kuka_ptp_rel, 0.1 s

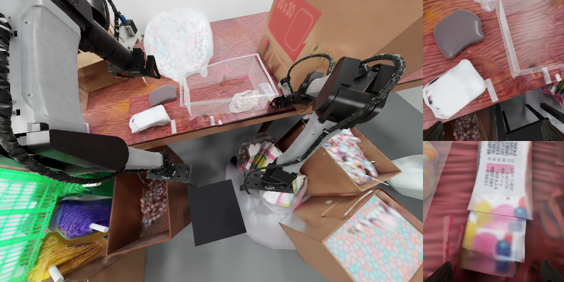R joints -21 118 71 -16 -26 -39, 454 -326 23, 55 27 -79, 42 -91 -1, 84. L joints 12 77 99 -85 6 11, 273 271 317, 47 -1 -88, -1 -100 1, 93. Camera -83 -16 585, 41 9 -91, 10 -99 -5

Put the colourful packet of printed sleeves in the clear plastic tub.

R: PTP_REL {A1 0.32, A2 0.54, A3 0.34, A4 0.33, A5 0.18, A6 0.29}
R: GRIP(82.7)
